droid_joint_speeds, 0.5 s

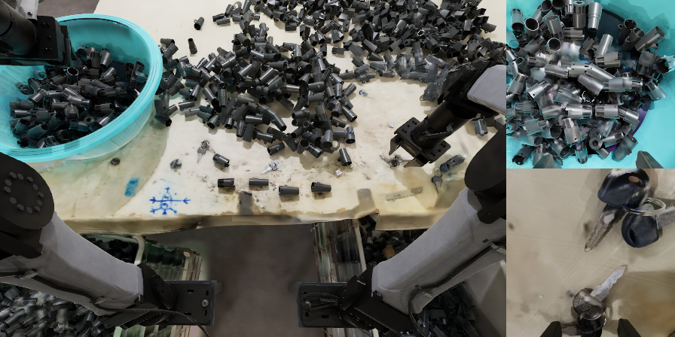R joints -29 119 85 -57 1 24, 332 -369 26, -2 1 -100, -79 -61 1, 43. L joints 25 107 112 -64 1 19, 423 386 249, 46 21 -86, 14 -98 -17, 59. Camera 52 2 563, 42 1 -91, 1 -100 -1

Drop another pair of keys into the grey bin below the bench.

[0.00, 0.01, -0.01, 0.01, 0.00, 0.01, 0.54, 0.00, 0.00, 0.00, 0.00, 0.00, 0.00, 0.34]
